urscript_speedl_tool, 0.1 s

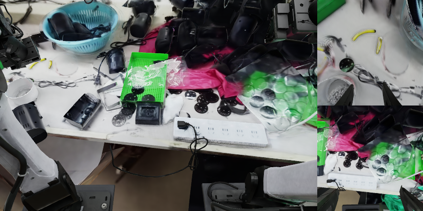R 285 264 369, 1 89 46, 100 -1 -1, 92. L -429 461 514, -17 85 49, 88 -9 46, 41. Camera 565, 0 81 59, 100 0 0

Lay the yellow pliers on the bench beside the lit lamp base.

speedl(in_tool([0.000, 0.000, 0.000, 0.00, 0.00, 0.00]), a=5) # right
rq_move(0) # right
speedl(in_tool([0.095, 0.032, 0.087, -0.07, 0.06, 0.09]), a=5) # left
rq_move(154) # left
